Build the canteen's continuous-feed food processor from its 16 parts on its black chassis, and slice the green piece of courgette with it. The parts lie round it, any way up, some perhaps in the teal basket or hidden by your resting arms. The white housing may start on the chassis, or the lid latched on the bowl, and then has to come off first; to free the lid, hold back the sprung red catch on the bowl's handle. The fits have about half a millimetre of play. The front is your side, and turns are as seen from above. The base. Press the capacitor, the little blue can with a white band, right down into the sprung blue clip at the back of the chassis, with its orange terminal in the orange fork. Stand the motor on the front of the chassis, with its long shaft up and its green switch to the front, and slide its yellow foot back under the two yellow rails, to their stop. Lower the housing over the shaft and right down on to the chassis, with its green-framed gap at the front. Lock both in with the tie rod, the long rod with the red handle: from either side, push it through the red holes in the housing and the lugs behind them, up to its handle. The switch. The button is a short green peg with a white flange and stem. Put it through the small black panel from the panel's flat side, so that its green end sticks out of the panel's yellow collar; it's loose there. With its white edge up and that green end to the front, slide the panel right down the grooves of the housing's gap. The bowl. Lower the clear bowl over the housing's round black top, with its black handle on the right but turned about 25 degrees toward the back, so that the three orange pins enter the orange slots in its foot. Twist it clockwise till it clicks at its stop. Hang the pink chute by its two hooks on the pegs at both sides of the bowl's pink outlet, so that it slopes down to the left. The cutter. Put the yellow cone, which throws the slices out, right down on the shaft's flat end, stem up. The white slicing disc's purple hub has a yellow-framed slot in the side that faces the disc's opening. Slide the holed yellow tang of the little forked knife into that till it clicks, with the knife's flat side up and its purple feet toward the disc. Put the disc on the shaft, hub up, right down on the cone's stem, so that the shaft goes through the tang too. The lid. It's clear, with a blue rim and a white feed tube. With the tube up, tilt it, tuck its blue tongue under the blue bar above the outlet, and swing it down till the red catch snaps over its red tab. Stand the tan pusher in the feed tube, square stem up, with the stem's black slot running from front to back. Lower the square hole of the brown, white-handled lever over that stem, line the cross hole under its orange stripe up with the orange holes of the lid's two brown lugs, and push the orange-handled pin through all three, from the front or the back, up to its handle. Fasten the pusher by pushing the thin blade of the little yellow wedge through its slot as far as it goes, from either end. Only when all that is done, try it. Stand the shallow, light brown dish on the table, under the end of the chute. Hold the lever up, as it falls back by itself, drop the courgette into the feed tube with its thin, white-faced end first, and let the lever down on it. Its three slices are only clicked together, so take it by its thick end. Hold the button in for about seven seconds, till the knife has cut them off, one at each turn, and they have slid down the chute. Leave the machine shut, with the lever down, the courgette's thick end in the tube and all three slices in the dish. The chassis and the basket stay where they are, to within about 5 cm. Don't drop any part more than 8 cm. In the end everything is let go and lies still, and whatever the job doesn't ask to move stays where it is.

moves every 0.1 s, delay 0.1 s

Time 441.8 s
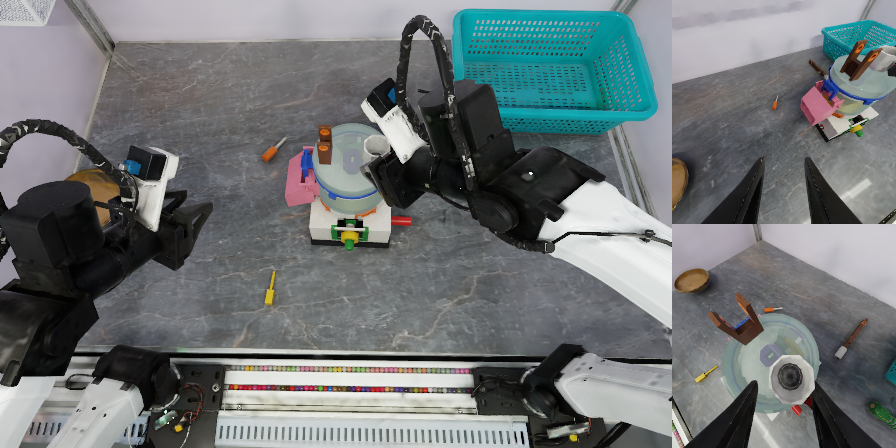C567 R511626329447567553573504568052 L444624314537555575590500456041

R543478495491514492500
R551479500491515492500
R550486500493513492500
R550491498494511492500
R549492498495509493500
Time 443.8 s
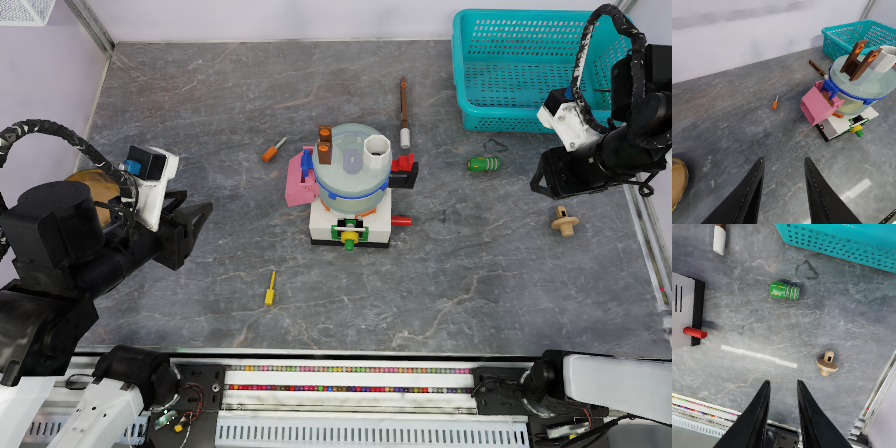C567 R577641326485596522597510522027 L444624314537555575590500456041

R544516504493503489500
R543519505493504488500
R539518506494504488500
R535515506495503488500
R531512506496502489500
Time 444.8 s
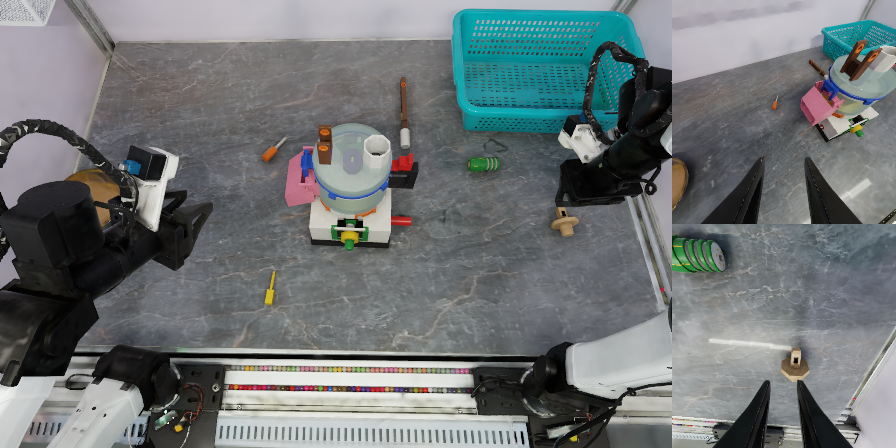C567 R594657326496600504600503509027 L444624314537555575590500456041

R515503502498502492500
R514502502498502492500
R513501502498501492500
R513503501497501493500
R512500501498500493500
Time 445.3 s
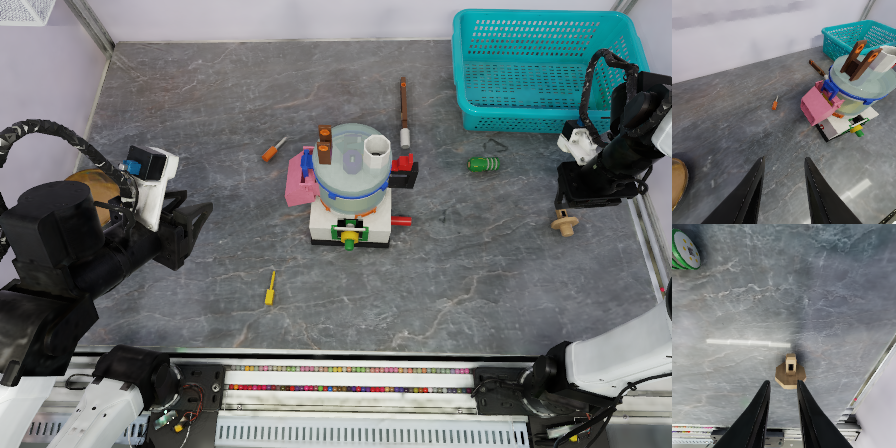C567 R595661326499600500600501506027 L444624314537555575590500456041

R511497501499500494500
R510494501500499494500
R510493501500499494500
R510493501500499494500
R510493501500499494500
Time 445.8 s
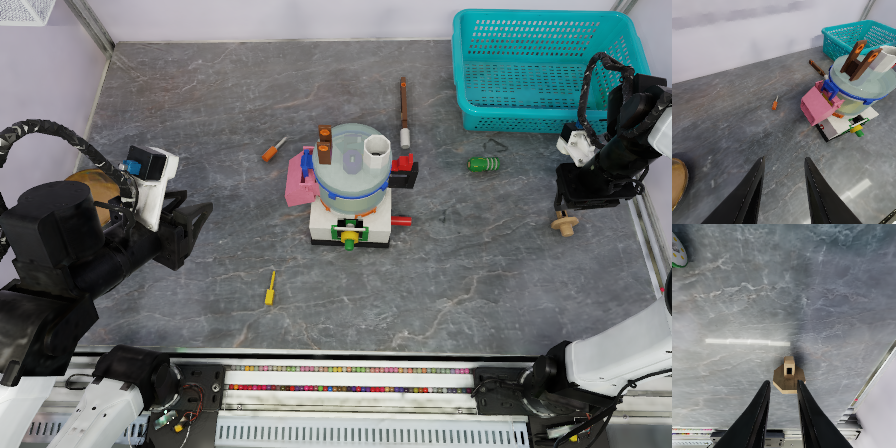C567 R596662326500600499600500505027 L444624314537555575590500456041

R508493501501499495500
R506494501501499497500
R503496500
R501496501
R500497501
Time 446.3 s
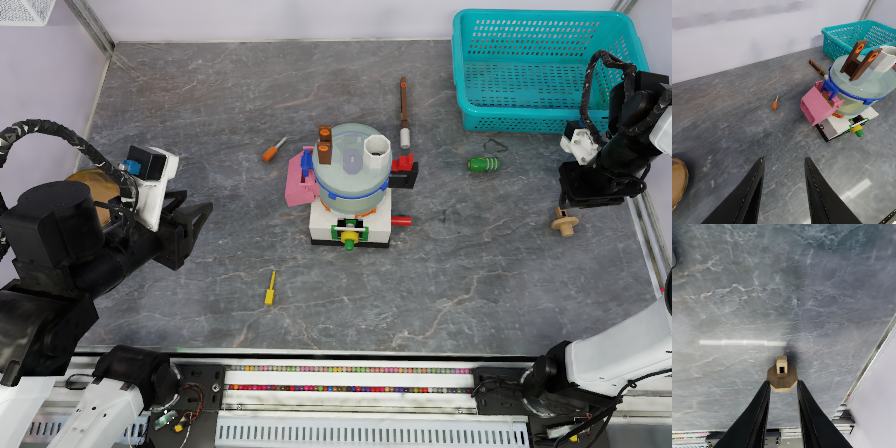C567 R598661327504600499600496505027 L444624314537555575590500456041

R500497501
R500497500
R500498500
R499498500
hold
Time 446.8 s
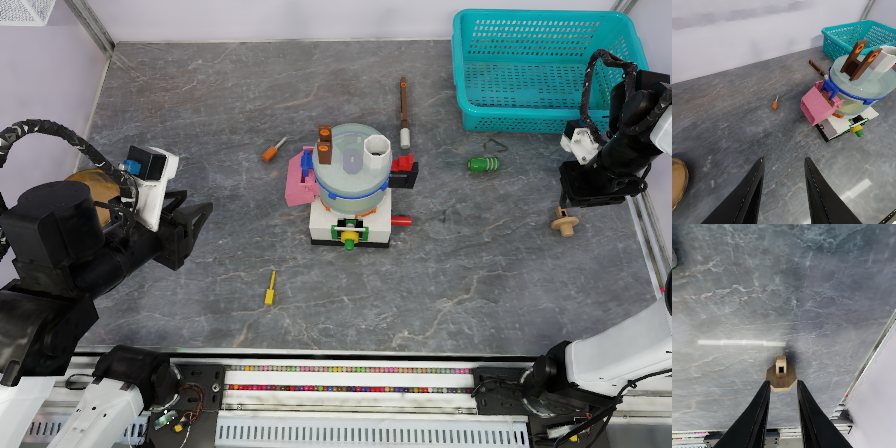C567 R598661327504600500600496506027 L444624314537555575590500456041

hold
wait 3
R498509499499498502500
R497516499499497503500
R496519498499496504500
R496524497498497504500
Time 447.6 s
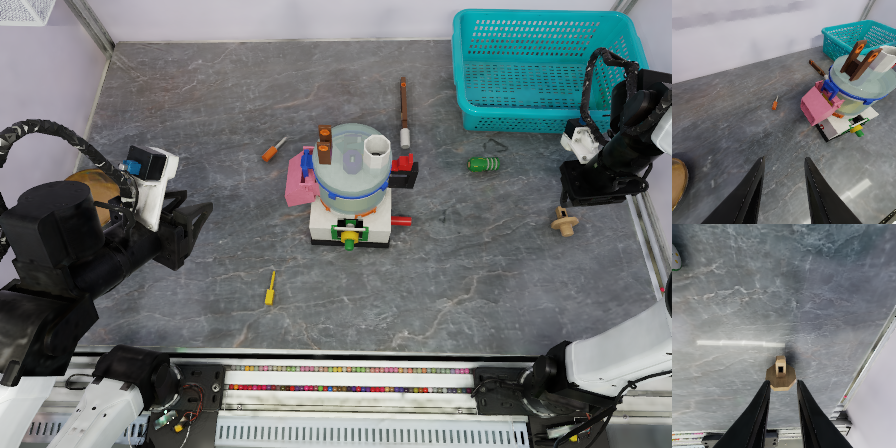C567 R598661327504600501600496507027 L444624314537555575590500456041

R496525497498498504500
R497524497498499503500
R497522497497500503500
R497522496496500503500
R497522496496500503500
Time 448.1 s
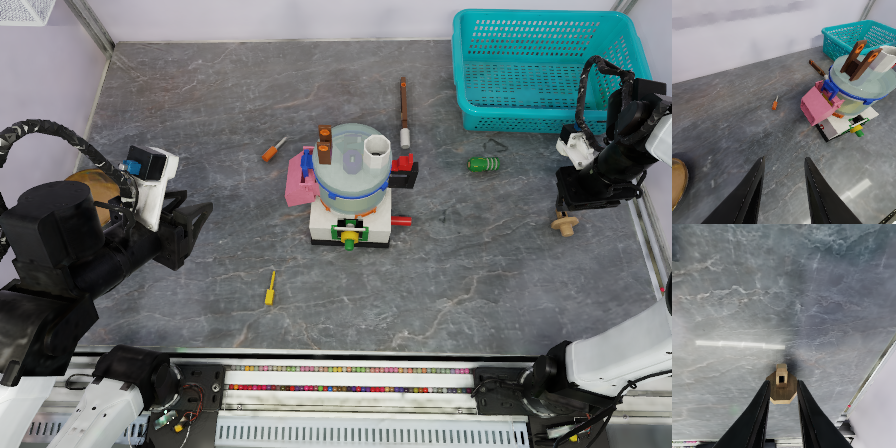C567 R598664328503600502600496509027 L444624314537555575590500456041

R497524495496500503500
R497525494496500503500
R497522495496500503500
R497519495496500502500
R496516495496500502500
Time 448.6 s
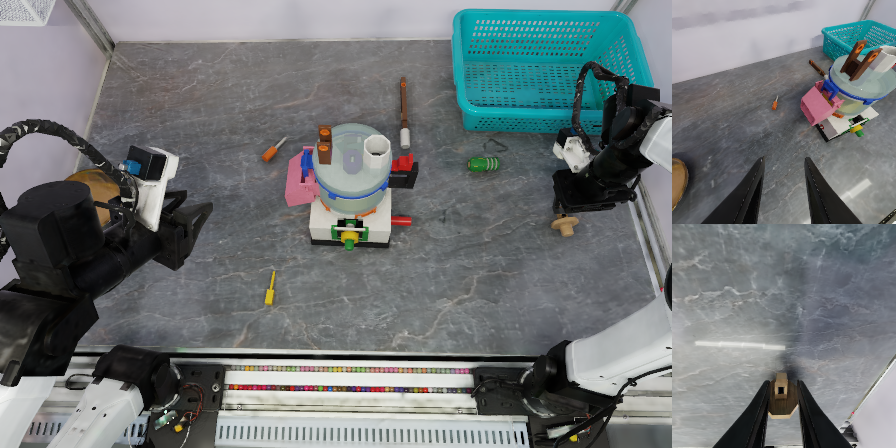C567 R598667328503600502600497509027 L444624314537555575590500456041

R496515494496500502500
R496515493496500503500
R496515493496500503500
R496513494496500502500
R497508497
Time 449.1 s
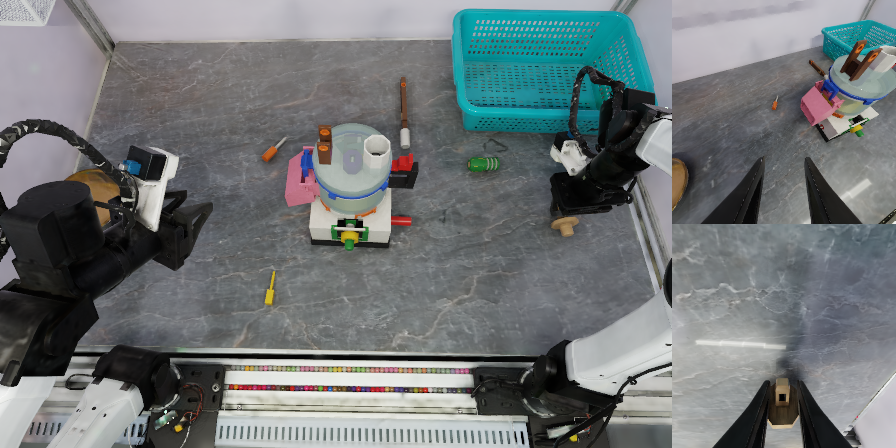C567 R598670327502600500600498509027 L444624314537555575590500456041

R499502499
hold
hold
hold
R499500499500500500474
